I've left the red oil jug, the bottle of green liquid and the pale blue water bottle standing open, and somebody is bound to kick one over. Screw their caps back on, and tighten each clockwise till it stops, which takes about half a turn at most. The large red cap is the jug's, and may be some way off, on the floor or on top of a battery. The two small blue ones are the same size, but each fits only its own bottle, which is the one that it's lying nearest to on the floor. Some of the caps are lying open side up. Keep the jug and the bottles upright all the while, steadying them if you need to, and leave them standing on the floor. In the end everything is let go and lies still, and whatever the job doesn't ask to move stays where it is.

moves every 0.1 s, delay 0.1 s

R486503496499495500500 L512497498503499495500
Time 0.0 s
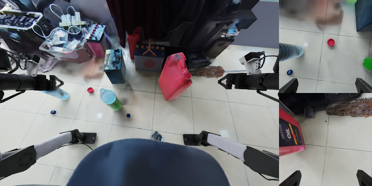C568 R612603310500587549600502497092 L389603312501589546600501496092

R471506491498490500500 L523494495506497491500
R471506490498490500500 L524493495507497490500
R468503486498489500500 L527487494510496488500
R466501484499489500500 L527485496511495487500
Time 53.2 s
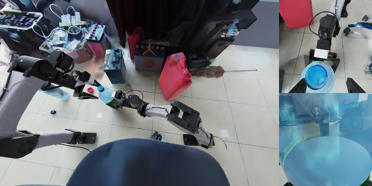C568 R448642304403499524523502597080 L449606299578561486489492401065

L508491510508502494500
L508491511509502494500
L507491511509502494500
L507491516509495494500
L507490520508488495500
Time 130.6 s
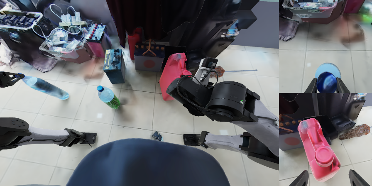C568 R558590308531549581594498465067 L341602323511573568598502483030

L512505498501508496500
L510505499500506496500
L510505499500505495500
L508505500500503495500
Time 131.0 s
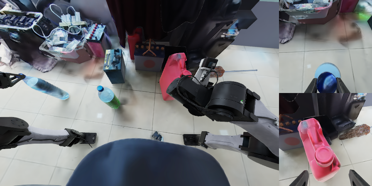C568 R558590308531549581594498465067 L343602322514572568597502478030

L506504500500502495500
L504504500500501496500
L502504500
L501504500
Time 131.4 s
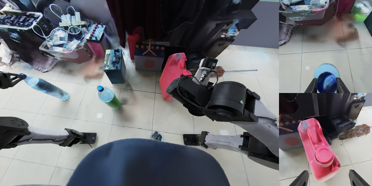C568 R558590308531549581594498465067 L344602322516571568597501476030

L501503501
L501503501
L501503500
L501503500
L501503500
L501503500
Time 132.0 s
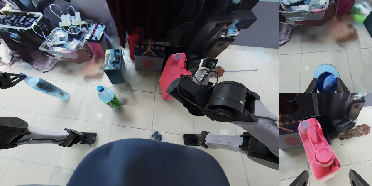C568 R558590308531549581594498465067 L344602322517571569597500476030

L501503500
L500503500
L500503500
L500503499
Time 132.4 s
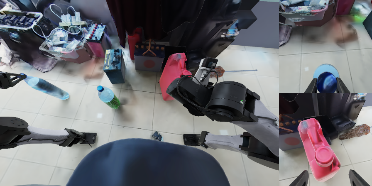C568 R558590308531549581594498465067 L344602322517570569597500476030

L500502499
L500501499
L500501500498499500536
L500501500498499500536
L500498500500500501522
L501489500502500503500
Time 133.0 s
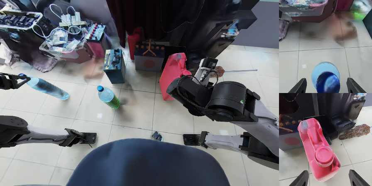C568 R558590308531549581594498465067 L343607322519573565597495477066

L502485500504500504500
L502484501504500504500
L502485500504500504500
L497484502504492503500
L491484503503483503500
L489486504503477504500
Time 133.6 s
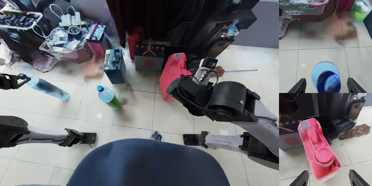C568 R558590308531549581594498465067 L343604322515573567598496483066

L488493504502473503500
L488498503501471502500
L486498502502469502500
L486498501502469503500
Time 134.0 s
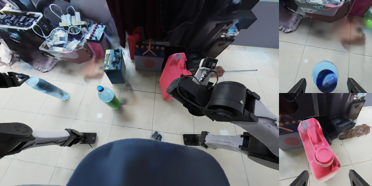C568 R558590308531549581594498465067 L344604321498574567600496507066

L486497501502468504500
L485496501503468504500
L485496500503467504500
L484496499503466504500
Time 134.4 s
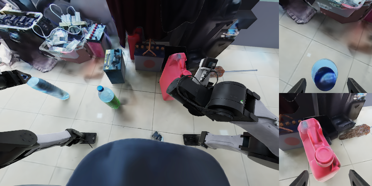C568 R558590308531549581594498465067 L345604320480575562594497534066

L484496498503466505500
L484495498503466505500
L485495496503465505500
L485495496503465505500
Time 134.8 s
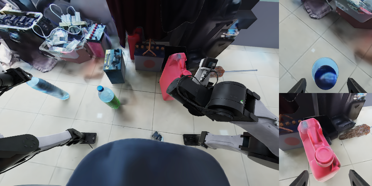C568 R558590308531549581594498465067 L345605320463576553581499558066

L486495495503464506500
L486495494502464505500
L487497493501464505500
L487497495501464504500
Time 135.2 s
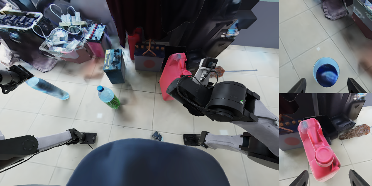C568 R558590308531549581594498465067 L345604320448575541561500579066

L489499496500464504500
L490498498500468504495
L491499499499471505495
L491499498499474505491
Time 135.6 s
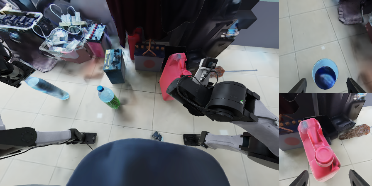C568 R558590308531549581594498465067 L345603322439575525538500593062

L492499497498479505494
L492499495498485505500
L492500494497490505500
L492500495497494505500
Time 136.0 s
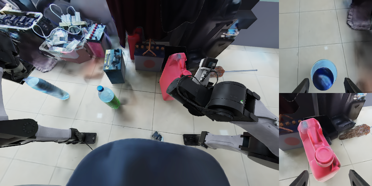C568 R558590308531549581594498465067 L345603322435574516524500597056

L493499498498496505500
L493499499498497504500
L494500500498497504500
L495500501498498503500
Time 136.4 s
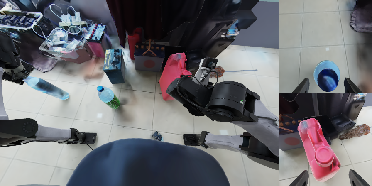C568 R558590308531549581594498465067 L344603321433573513521501598056

L497500500
hold
hold
hold
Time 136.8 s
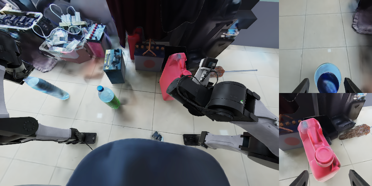C568 R558590308531549581594498465067 L343603321431572512520503598056

hold
L501499501
L500499502
L500499502500501499495
L500501501500501499495
L500503501499501499495
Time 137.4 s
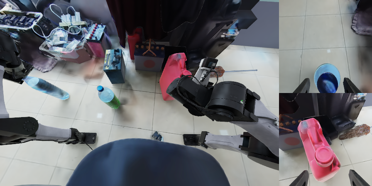C568 R558590308531549581594498465067 L343602321431571513520502598052

L500504500499501499495
L500504500499500499495
L500504501499500499495
L500504501499501499495
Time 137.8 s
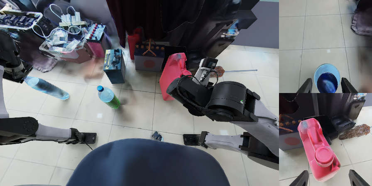C568 R558590308531549581594498465067 L343602321431571513520502598046

L500504501499501499495
L501503500499501499495
L501503501499501499495
L501503501499501499495
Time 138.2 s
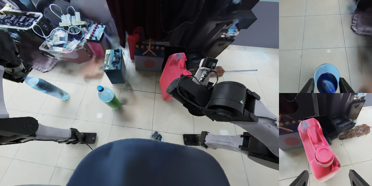C568 R558590308531549581594498465067 L343602322431571512520502598039

L501503501499500499495
L501503501500500499495
L501502500500500499495
L500501499500500500495
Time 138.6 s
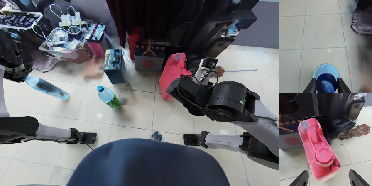C568 R558590308531549581594498465067 L343603322432572512520503598032

L501500499500500500495
L501501499500500500495
L500501499500500500495
L500500499500500500509
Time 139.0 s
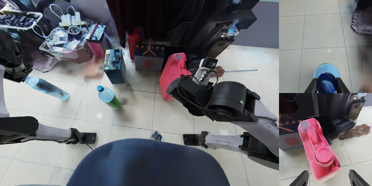C568 R558590308531549581594498465067 L343603322431572512520503598030

L501499505500507500500
L502498510500515500500
L502498510500514499500
L503498510501518498500
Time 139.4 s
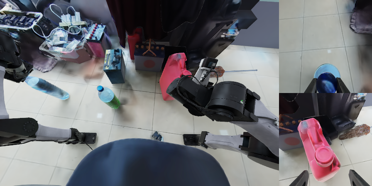C568 R558590308531549581594498465067 L343603322431571516527505596031

L504499510502522498500
L506499508503526498500
L507500508502528497500
L507500510502530498500
